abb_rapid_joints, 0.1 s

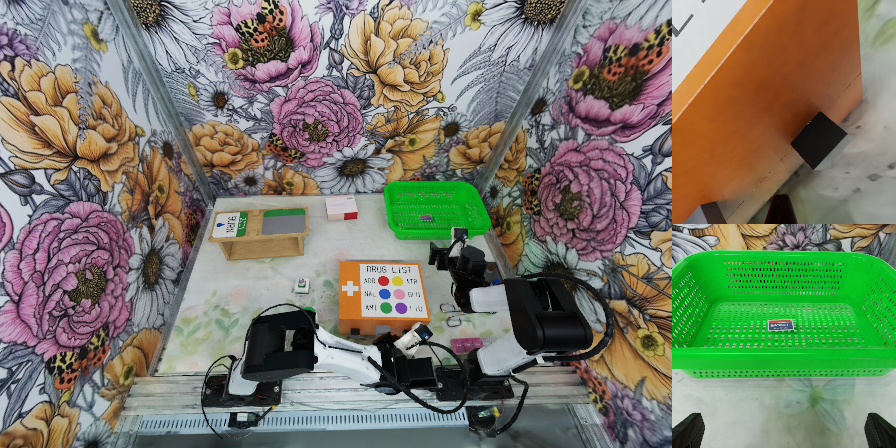R joints -1 88 21 48 3 -1, 390 -317 117, 95 -6 -31, -5 -100 3, 95. L joints -91 114 68 -23 -45 -26, 113 -108 61, 70 -27 -66, -65 -63 -43, 0. Camera -155 65 881, 65 -2 -76, -2 -100 0
T_ROB_R: MoveAbsJ [-1.3,88.0,20.9,48.4,3.4,-0.7], vmax, fine, tool0;
T_ROB_R: g_MoveTo 95.0;
T_ROB_L: MoveAbsJ [-90.8,113.5,68.0,-22.6,-44.9,-25.8], vmax, fine, tool0;
T_ROB_L: g_MoveTo 0.0;

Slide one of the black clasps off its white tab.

T_ROB_L: MoveAbsJ [-90.2,118.2,72.7,-22.2,-43.3,-25.0], vmax, fine, tool0;
